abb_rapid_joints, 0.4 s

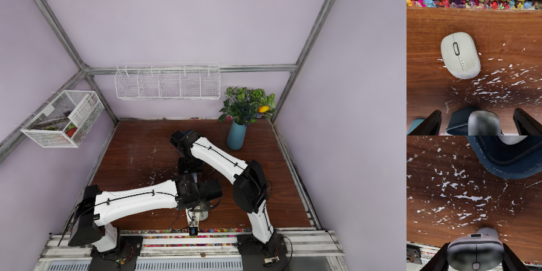R joints 46 118 109 -79 -6 39, 271 0 128, -4 9 -99, 12 -99 -10, 55. L joints -72 104 88 -71 -15 106, 146 -19 128, 24 1 -97, -3 100 0, 86. Camera -46 -59 798, 63 0 -78, -1 -100 0
T_ROB_R: MoveAbsJ [46.0,118.1,109.3,-78.8,-5.9,38.6], vmax, fine, tool0;
T_ROB_R: g_MoveTo 55.4;
T_ROB_L: MoveAbsJ [-72.4,103.6,88.5,-70.7,-14.7,105.8], vmax, fine, tool0;
T_ROB_L: g_MoveTo 85.6;

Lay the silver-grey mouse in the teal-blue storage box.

T_ROB_R: MoveAbsJ [44.1,128.3,128.7,-85.7,0.7,18.4], vmax, fine, tool0;
T_ROB_R: g_MoveTo 35.5;
T_ROB_L: MoveAbsJ [-74.0,100.9,84.0,-71.8,-12.6,97.3], vmax, fine, tool0;
T_ROB_L: g_MoveTo 86.3;
